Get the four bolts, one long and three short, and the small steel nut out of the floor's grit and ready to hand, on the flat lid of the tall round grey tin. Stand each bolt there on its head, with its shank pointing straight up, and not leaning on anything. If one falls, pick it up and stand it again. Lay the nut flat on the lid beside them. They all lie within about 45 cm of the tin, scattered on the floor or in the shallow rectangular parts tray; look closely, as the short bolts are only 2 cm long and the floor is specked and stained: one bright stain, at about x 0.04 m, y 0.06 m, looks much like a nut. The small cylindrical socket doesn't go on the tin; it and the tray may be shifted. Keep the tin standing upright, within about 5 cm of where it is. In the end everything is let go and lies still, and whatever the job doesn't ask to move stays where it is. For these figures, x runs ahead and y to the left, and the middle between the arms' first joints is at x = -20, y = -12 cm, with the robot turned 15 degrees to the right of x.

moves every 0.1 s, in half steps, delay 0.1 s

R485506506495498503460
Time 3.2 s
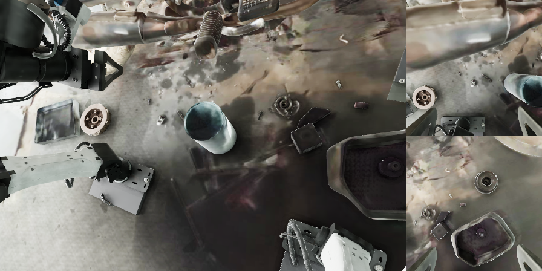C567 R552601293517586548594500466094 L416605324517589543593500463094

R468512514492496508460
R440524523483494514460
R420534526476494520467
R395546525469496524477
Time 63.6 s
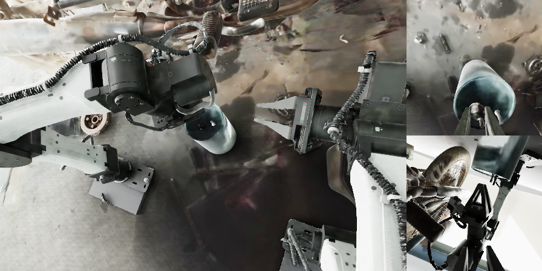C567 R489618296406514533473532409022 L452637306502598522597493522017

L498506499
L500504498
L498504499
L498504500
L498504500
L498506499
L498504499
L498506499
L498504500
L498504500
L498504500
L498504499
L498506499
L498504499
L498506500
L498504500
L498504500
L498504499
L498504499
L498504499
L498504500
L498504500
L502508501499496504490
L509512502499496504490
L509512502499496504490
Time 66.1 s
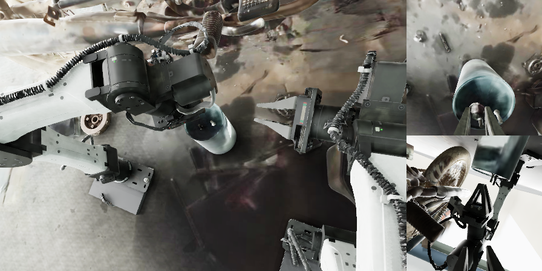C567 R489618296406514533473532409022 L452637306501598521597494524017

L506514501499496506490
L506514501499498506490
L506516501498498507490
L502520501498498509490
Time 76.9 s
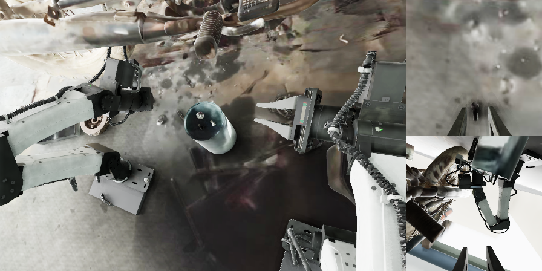C567 R489618296406514533473532409022 L400680338499593537600501499025

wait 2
L500498500498500500500
L499500496
L497502495497500503500
L496504491
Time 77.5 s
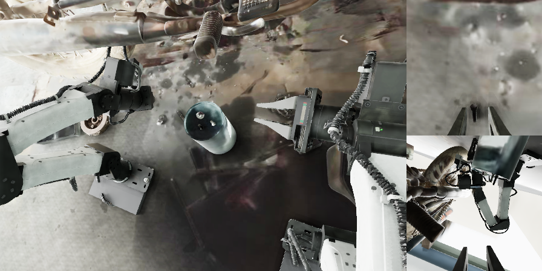C567 R489618296406514533473532409022 L401679338500593538600501499025

L495504489495500503500
L495504487495500503500
L495504489495500503500
L495504489495500503500
L495504489495500503500
L495504489495500503500
L495504489495500503500
L495504489494500501500
L496504491
L498502492
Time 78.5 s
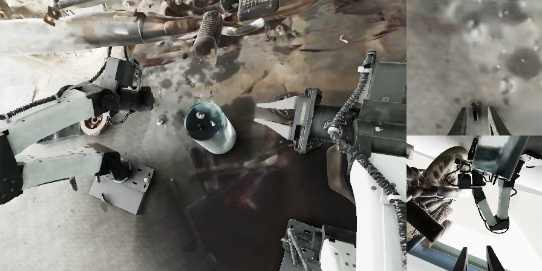C567 R489618296406514533473532409022 L400680337499593536600501499025

L499502494
L497502497
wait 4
L499502496
hold
hold
L499502496
L499504494496502501500
L499506494
L499506494
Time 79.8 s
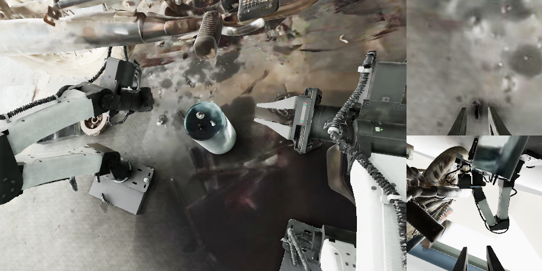C567 R489618296406514533473532409022 L400680337499594535600502499025

L499506496
L499506496
L499506494
L499506496
L499506494
L499506494
L499506494
L499506494
L499506494
L499506496
L499504496
L500500500500500500500
hold
L500498500
hold
L500498500500500500475
L500498500500500500475
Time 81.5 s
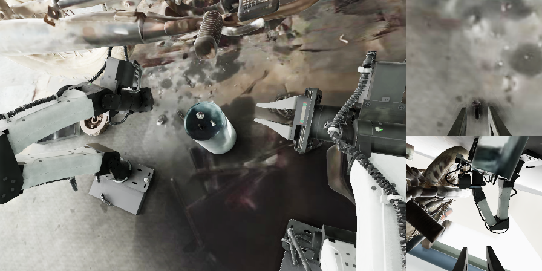C567 R489618296406514533473532409022 L400680337499594535600502499009

L500498500500500500491
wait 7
L500488492503504505496
L500478484504508509496
L499474469513518520496
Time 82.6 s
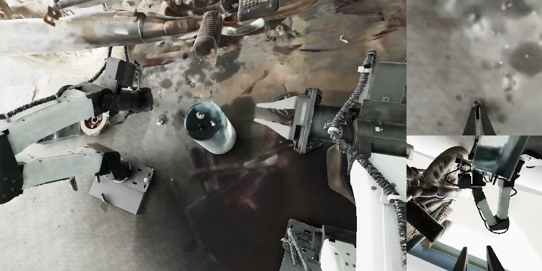C567 R489618296406514533473532409022 L400680336499594534600502498005

L497474462519526528496
L487482454528534539496
L470498445530536548496
L462498454534540554496
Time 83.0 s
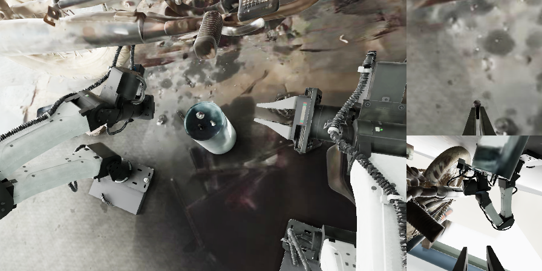C567 R489618296406514533473532409022 L404675330498590544597512480005

L462490470538540555496
L469472491542542554496
L478458501542544554496
L491434514536546555496
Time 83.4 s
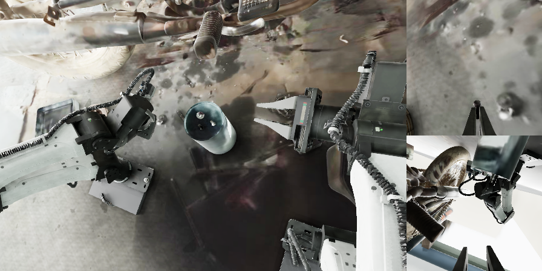C567 R489618296406514533473532409022 L404672324494580559584536459005

L503416520531546558496
L519390528523548560496
L535374533518550559496
L534382529514552565496
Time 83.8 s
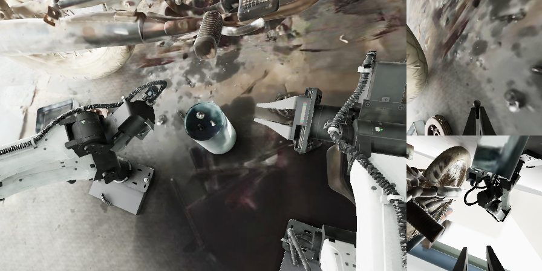C567 R489618296406514533473532409022 L410657327495571571557560444005

L530394522511552569496
L527412510513554573496
L528420504519554570496
L526430496524554566496
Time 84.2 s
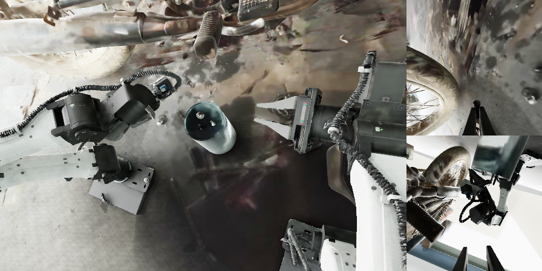C567 R489618296406514533473532409022 L418643329495567574519574435005

L523432492530554565496
L526436488535552561496
L527438485537552559496
L530440480538550557496
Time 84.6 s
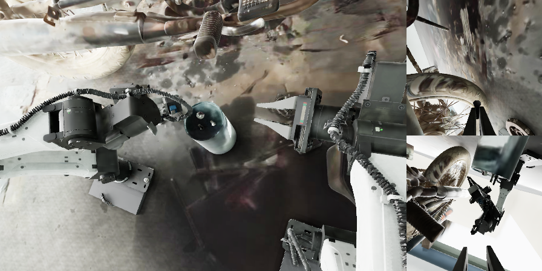C567 R489618296406514533473532409022 L424636325501559581483580442005

L532440480540550554496
L538444477540548554496
L537448475540548554496
L542456471538546557496
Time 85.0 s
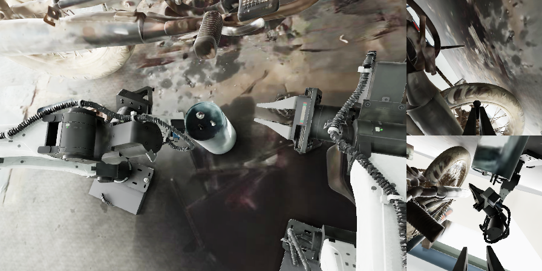C567 R489618296406514533473532409022 L431629319514549586445576466005

L544462469538546557496
L548472468539544559496
L550478467539544559496
L553488465541542558496
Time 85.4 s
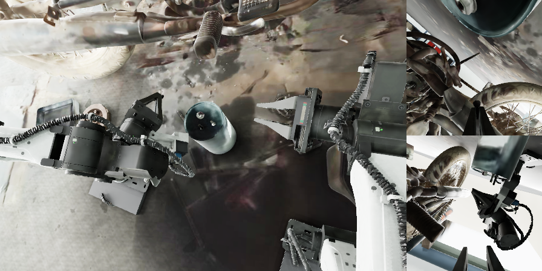C567 R489618296406514533473532409022 L438628313522543587422562489005

L557494462542542556496
L557498462542538547496
L553500465540534540496
L544502471536528530496
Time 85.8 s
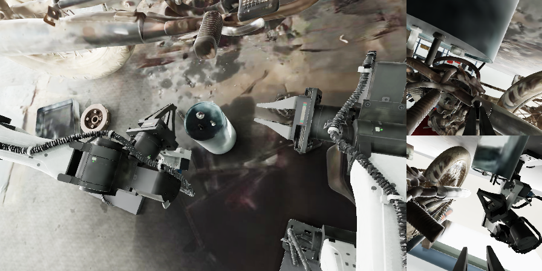C567 R489618296406514533473532409022 L445630307530539587408535516005

L537506475535524526496
L526510481532518521496
L517516486529514518496
L509510494523508511496
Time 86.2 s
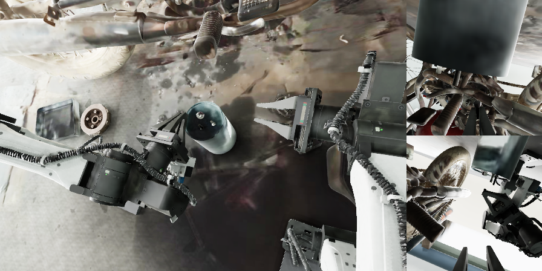C567 R489618296406514533473532409022 L451632303536534587407520531005

L503502497517504504496
L500498500515502501496
L499498502515502501496
L498498500514502499496
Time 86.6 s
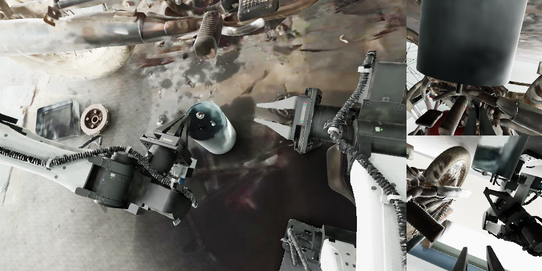C567 R489618296406514533473532409022 L452633302537533587407516534005

L499498502514500499496
L497498503512500499496
L496498501512500499496
L492504502514500505497
L490508502513498509496
L486512503512498514496
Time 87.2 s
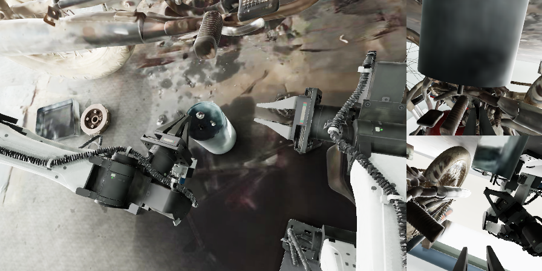C567 R489618296406514533473532409022 L452633302537533587407515534005

L486514503514498515496
L488512501513498511496
L490514500511500510496
L491512498511500510496
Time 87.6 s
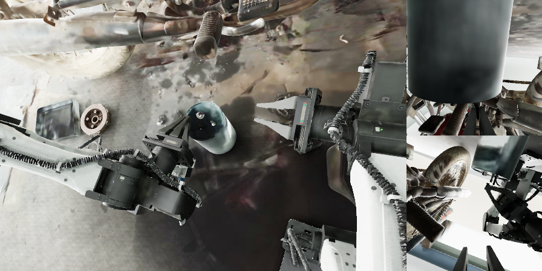C567 R489618296406514533473532409022 L451636302534533588406507533005

L492512500513500509497
L494516499513500511496
L494514499513502509497
L494512499513502509496
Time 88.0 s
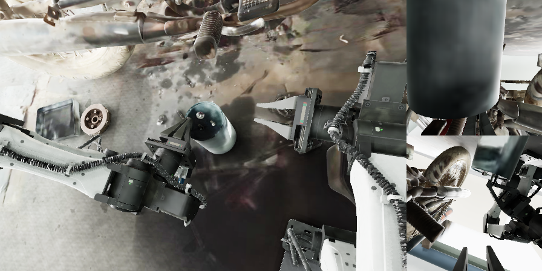C567 R489618296406514533473532409022 L451639302532533589406502533005

L492512500513502509496
L492514502513502511497
L492514502513502511496
L490514502513502511496
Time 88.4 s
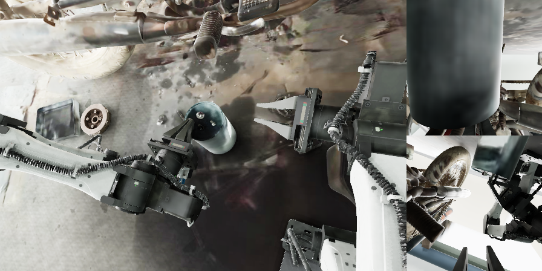C567 R489618296406514533473532409022 L451640302531533589406500533005

L490516502513502511496
L490516502513502511496
L490516502513502513497
L490520502513502513497
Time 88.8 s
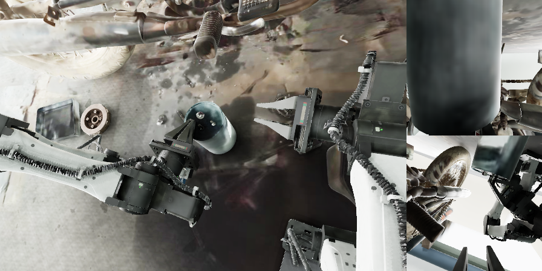C567 R489618296406514533473532409022 L451641302530532590406497533005

L500500500500500500497
L500500500500500500497
hold
hold
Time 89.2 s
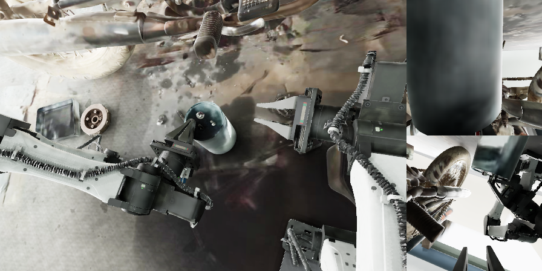C567 R489618296406514533473532409022 L451641302531530590406496533005

hold
L500502498500500500514
L500502498500500500511
L500502498500500500508
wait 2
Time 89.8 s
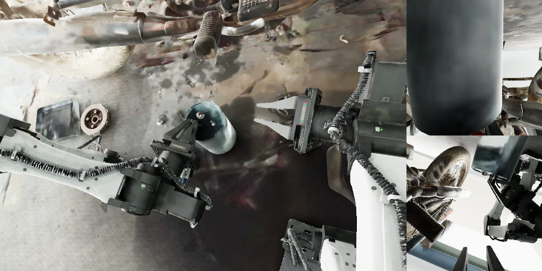C567 R489618296406514533473532409022 L452641302531531590406496533015

hold
L494494491498498499500
L489488482495498497500
L481482480489494488500
L470480485484488483500
L458484498477478473500
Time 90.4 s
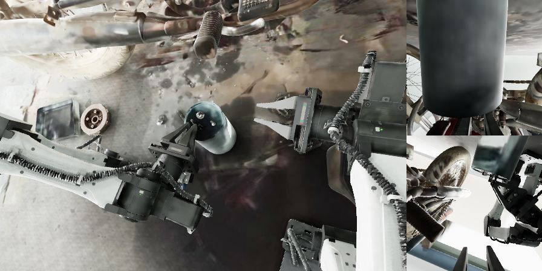C567 R489618296406514533473532409022 L451640299530535589405504531015

L454484505469472464500
L451484512462464452500
L450482516455458441500
L458482521455454433500
